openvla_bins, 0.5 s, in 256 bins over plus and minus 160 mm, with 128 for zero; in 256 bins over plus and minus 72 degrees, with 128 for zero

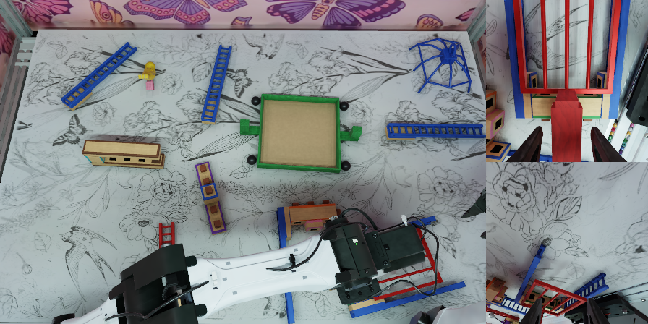R 433 113 783, -26 45 86, 66 73 -18, 43. L 198 202 768, 26 33 91, 25 88 -40, 50. Camera 866, 0 -40 -92

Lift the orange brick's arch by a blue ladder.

128 128 128 128 128 128 122 127 127 126 128 128 128 141
